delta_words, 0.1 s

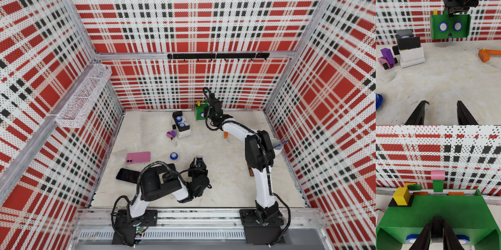R 136 708 720, -9 46 89, 99 0 10, 14. L 56 799 394, 8 14 99, 100 2 -9, 41. Camera 885, 0 77 63, 100 0 0

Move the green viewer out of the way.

R left 1 down 29 away 2 tipnear 1 ccw 1 close 14 L right 0 tipaway 0 open 1
